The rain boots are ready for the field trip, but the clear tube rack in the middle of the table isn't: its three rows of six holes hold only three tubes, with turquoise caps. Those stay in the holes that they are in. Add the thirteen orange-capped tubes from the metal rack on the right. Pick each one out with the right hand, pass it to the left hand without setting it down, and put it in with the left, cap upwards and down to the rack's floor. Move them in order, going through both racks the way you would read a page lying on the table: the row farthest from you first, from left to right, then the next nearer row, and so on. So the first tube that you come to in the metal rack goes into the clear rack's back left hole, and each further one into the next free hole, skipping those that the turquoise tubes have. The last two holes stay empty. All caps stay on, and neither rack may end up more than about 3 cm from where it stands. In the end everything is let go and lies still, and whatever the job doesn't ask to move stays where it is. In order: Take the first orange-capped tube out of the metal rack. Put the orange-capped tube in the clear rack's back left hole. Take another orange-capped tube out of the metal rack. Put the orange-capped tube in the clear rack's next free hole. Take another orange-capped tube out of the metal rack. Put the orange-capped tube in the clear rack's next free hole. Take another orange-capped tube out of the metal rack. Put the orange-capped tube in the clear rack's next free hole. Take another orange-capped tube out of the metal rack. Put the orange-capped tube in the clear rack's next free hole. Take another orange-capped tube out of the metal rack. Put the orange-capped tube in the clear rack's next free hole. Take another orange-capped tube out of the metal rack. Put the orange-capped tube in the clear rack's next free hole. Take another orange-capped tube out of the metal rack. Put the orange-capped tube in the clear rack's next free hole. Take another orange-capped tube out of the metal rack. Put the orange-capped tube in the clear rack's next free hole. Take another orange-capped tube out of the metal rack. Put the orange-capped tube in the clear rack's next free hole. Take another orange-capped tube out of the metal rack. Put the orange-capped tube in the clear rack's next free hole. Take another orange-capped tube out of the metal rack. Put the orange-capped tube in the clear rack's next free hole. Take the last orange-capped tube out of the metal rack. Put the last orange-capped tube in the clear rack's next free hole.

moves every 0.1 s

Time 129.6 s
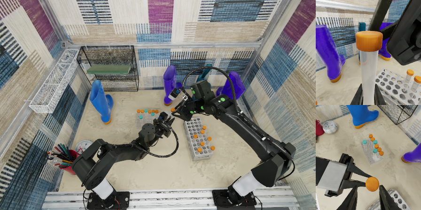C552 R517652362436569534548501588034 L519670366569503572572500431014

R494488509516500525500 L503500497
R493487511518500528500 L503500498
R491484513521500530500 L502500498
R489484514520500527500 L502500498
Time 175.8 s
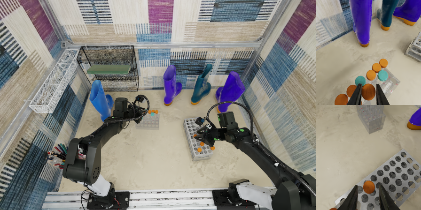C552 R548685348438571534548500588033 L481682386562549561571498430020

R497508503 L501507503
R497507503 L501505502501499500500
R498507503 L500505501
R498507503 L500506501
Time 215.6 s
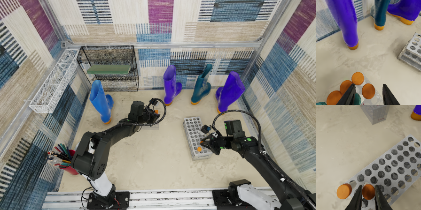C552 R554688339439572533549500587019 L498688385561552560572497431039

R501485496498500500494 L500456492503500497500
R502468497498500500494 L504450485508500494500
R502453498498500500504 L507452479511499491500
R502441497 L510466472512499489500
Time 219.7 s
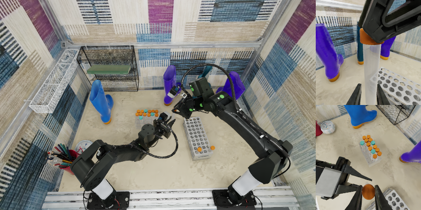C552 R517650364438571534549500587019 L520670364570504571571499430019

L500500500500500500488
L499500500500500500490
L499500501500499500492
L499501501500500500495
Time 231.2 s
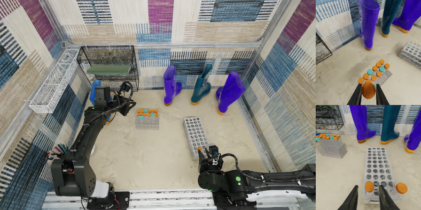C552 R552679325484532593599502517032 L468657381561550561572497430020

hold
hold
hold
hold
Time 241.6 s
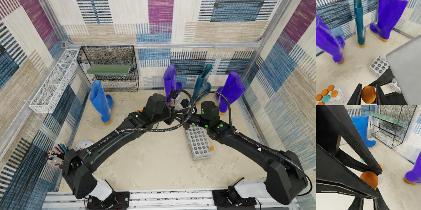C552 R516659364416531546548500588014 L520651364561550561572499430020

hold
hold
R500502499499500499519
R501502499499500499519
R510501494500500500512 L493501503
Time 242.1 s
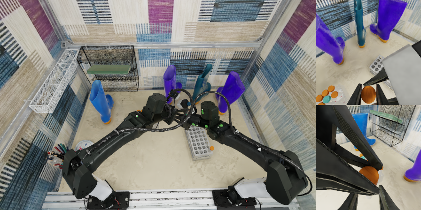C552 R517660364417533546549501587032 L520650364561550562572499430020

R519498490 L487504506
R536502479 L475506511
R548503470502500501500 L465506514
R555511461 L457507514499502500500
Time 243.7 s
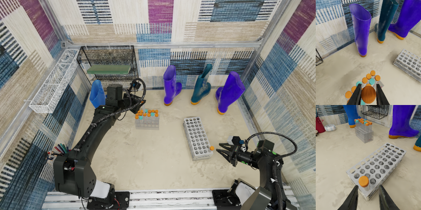C552 R573683330425537555559501581032 L481653382562547562573494432020

R494486497505497505500 L501515498498503500500
R495487498504498505500 L500515498497502500500
R496487500503499506500 L500515498497502500500
R497490500502499505500 L499512498497502500500
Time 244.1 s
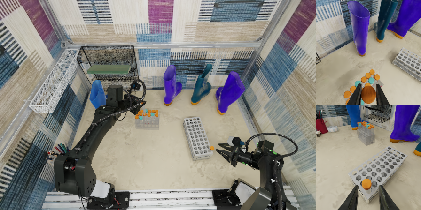C552 R572680329423534554557498582032 L481656381563548561572493431020

R498494500500500504500 L500508499
R499497500 L500503499
hold
hold
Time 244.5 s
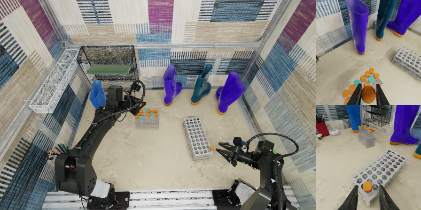C552 R571679329422531554557499582032 L481657381564549559571492430020

hold
hold
R501511502501500499500 L500510502502499500509
R503522504503500498500 L500520503504499500500
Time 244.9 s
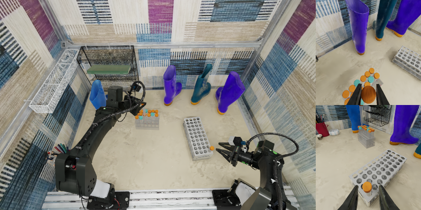C552 R571680329422531555557498582032 L481659381564549559571492430021

R502532503503500498500 L500530503503499500500
R502536502 L500529503503499500500
R501534502502500498500 L500520505505499500500
R502531502502500498500 L500517506504499500500
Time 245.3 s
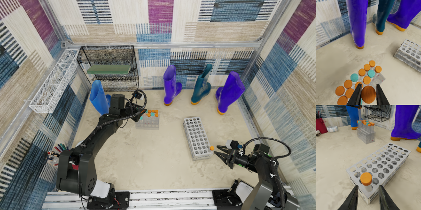C552 R571690329422531555558500582032 L481671380564550559571491430021

R501527503 L500514506504499500500
R500523503501501498500 L500512506504499500500
R498516505 L500515505504499500500
R496510506501501499500 L500517505503499500500
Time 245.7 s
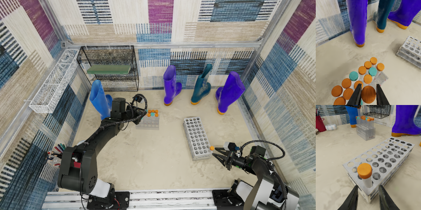C552 R571696330422531555558502581032 L481677380564549559571492430021

R495506508 L500517505
R495505508 L500515505
R496504508 L500512504
R497505507500502497500 L500509503
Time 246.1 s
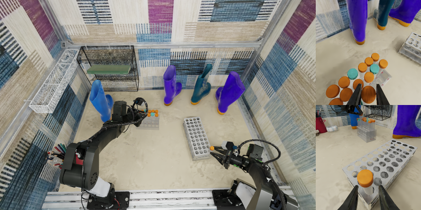C552 R568695331421529554557502582032 L481683381564548560571492430021

R498506505500502497500 L500507502
R498507503500502496500 L500507502501499500500
R498508502500501496500 L500508502
R497508502500501496500 L500509501499499501500
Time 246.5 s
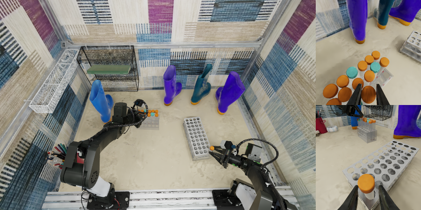C552 R567695332421529554557502582032 L481685381564548560571493430021

R498509501500501496500 L500508501
R500508502501501496500 L500505501
R502507502501502496500 L500504501
R502507502501502496500 L500502501
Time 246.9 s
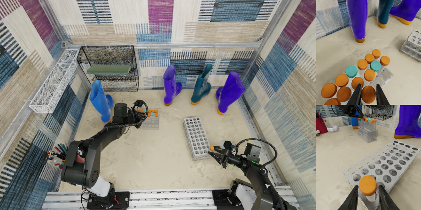C552 R566695332421529553556503583032 L481686381564548560571492430021

R502507502501502496500 L499502501
R502508501501501496500 L500502501
R502506501501501497500
R501504501
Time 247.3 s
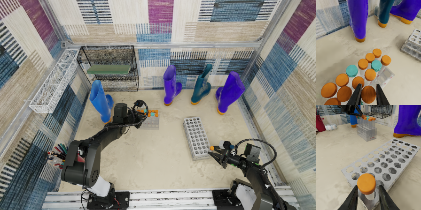C552 R567697332422531554557501582032 L481687381564549560571492430021

R501502501
hold
hold
hold
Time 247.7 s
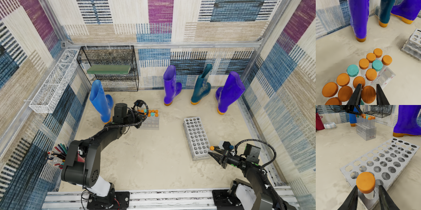C552 R567697332422532555558500582032 L481687381563549560572493431021

hold
R500499500500500500494 L500500500500500499514
R500499500500500500494 L500500500500500499510
R500499500500500500488 L500498499499500500505
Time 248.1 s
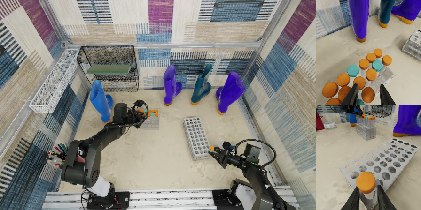C552 R567697332422532555558500582025 L481687381563549560572493431032

R500500500500500500488 L500497498
R499500499499500501488 L499489497
R499500498498500501490 L498480496498500500500
R499493497497500501491 L500466493
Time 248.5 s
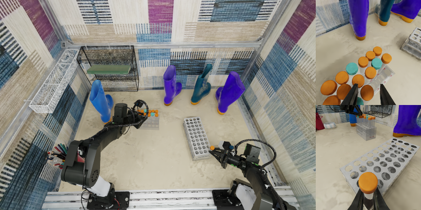C552 R567697332422532555558500582014 L480687380563551559572491431032

R499486496496500502492 L502451491
R499468496497499502495 L509447486502500500500
R500454497498499502504 L515452482
R500441496498499502500 L522462476499499501500
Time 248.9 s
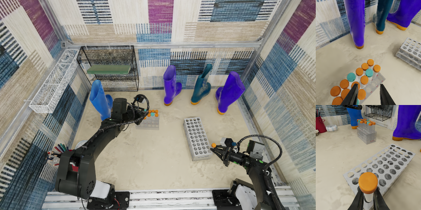C552 R567687332422532554557499582014 L484672378563548561571494430032

R499436493497498503500 L523468475498498502500
R499430496496498503500 L522468475498497502500
R499426499496498503500 L521466477499496502500
R481438512496499504500 L520464477500496501500
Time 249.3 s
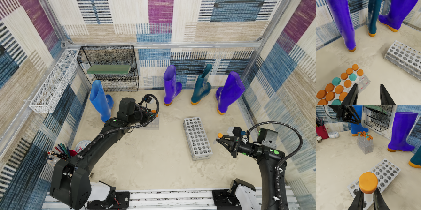C552 R568663334423533554556495583014 L493664370563550559570496429032

R463453524497500505500 L519464477500496501500
R445477533497500505500 L518465477500495501500
R444485547501506504500 L518464478500495501500
R445494556501509504500 L518464478500495501500
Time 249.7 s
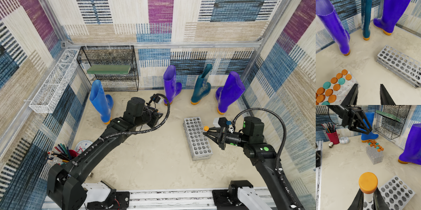C552 R548657339416533542544498590014 L503655362563550560570497428032

R445498561501511504500 L517464478500496501500
R445495561503510504500 L517468482500496501500
R443489558505509505500 L517474487500496501500
R450476552509507506500 L513485495500496501500
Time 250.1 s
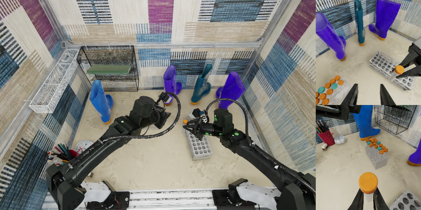C552 R528665353417539540545505589014 L511645356564548560569499428032

R456472545510506506500 L509496502499497501500
R470475534509505506500 L506503508498497501500
R479479525507504505500 L507502511
R489482517506504505500 L510500513
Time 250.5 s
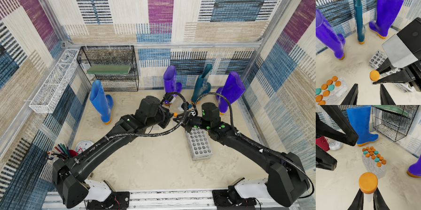C552 R518664361417537542546503589014 L514649358561552560571499429032

R494482512506503504500 L511499514
R497483509505503504500 L512496514503498497500
R497483508505502504500 L512494514503498497500
R497484508505502504500 L510491512504499497500
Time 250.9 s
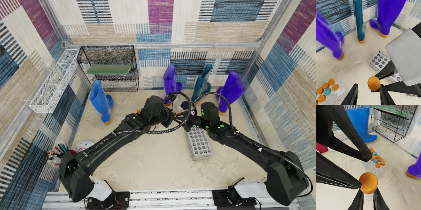C552 R518663362418536544548502588014 L518653362560553560571499430032

R497484508505502504500 L509490511503499497500
R497484506505501504500 L506489507503499497500
R497486504504500503500 L504490505502499498500
R497490502503500502500 L502492503
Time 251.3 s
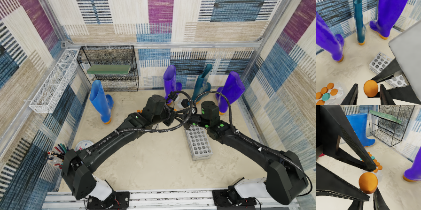C552 R517660364417532546549500587014 L519653364560551561571499430032

R499497500 L502491502
L502492501
L502493501
L501493500
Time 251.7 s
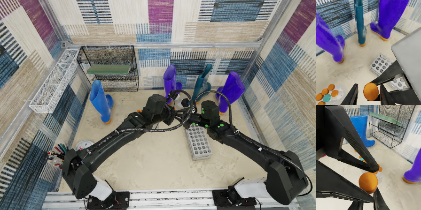C552 R517659364417531547549500587014 L519652364561551561572499430032

R501503499 L500495499
R501503499 L500497499
R501504499
R501503499
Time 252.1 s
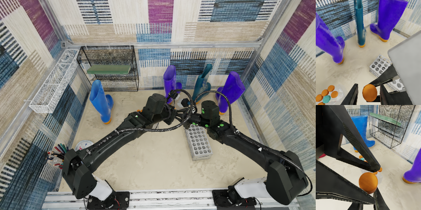C552 R517658364417531547549500587014 L520651364561550562572499430032

R501503499
R501503499
R501503499
R501503499
R501503499
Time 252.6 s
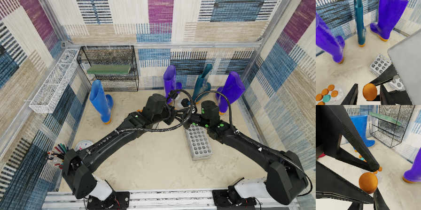C552 R517659364417531547549500587014 L520651364561550561572499430031

R501502499
hold
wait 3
L500499500500500500494
L500499500500500499494
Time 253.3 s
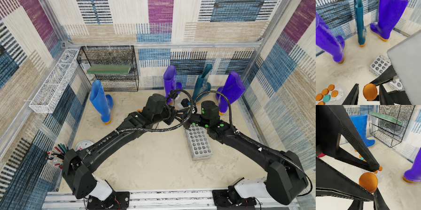C552 R517659364417532547549500587014 L520651364561550562572499430028

L500499500500500499488
L500499500500500500488
L499499501501500500488
L499499501501500500489
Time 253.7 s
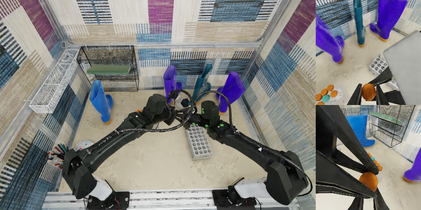C552 R517659364417532547549500587014 L520651364561550561571499430020

L499499501500500500494
L500500500500500500494
L500499500501500500494
L500499500501500500504
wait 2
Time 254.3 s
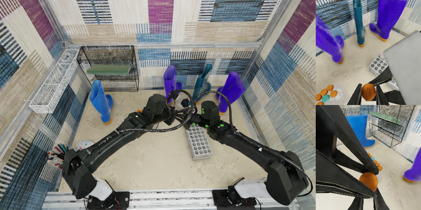C552 R517659364417532547549500587014 L520651364561550561571499430020

R500501500500499500526
R500501500500500500526
R508500496500500500516 L490500505
R516498492 L481500510
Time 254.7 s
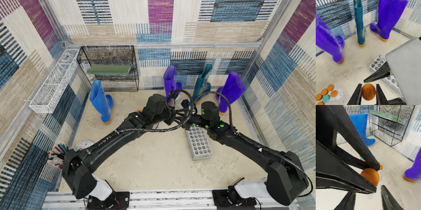C552 R518660363418532546549501587039 L519651364560550562572499431020

R530496484 L463501518500501499500
R540494479 L450505523
R541494477 L442508524498504498500
R536495477500496499500 L441510522497506498500
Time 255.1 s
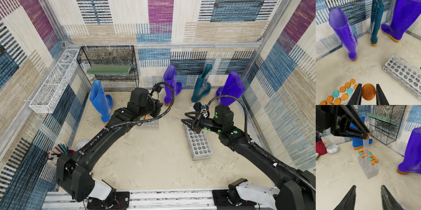C552 R531657358419530550552499586039 L500650375557549566576498435020

R524499481499495498500 L453514515497508498500
R516503484498495498500 L464519509497509498500
R506506489497496498500 L482523500497510499500
R502507493497497499500 L491520499497509499500
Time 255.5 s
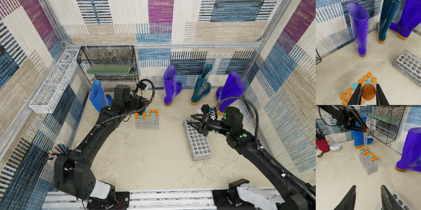C552 R536656354418531548550499587039 L486654381558550564576496435020

R500505496498497499500 L500513498499508499500
R500504498 L503509498499507499500
R500502499 L504510498498505499500
L503510498498504499500
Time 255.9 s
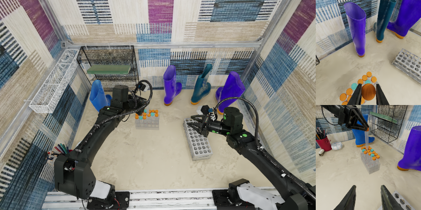C552 R536657353417531546549500587039 L486654380561549563573496432020

L502511499498503499500
L501511499498503499500
L501509500498502500500
L501506500
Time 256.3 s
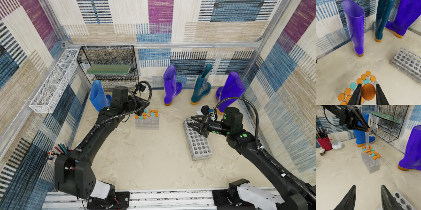C552 R536657353417532545548500588039 L486656380562549561572495431020

L501504501
R500498501 L501502500
R500498501
R500497501
R500497501
R500497501 L500511502501500500509
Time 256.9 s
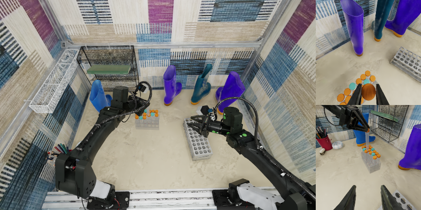C552 R536658353417532545548500588039 L486657380563549560571495430020

R500498501 L501521505503500499500
L501533504
L501534504502500499500
L501525504
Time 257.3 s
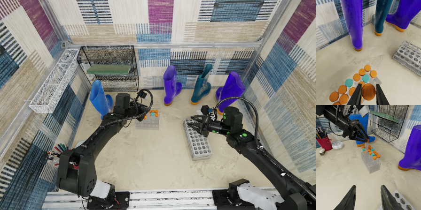C552 R536657353417532545548500588039 L486669379563551559571493430020

L501516504503500499500
L501511505504500499500
L501511504504500499500
L501516503503500499500
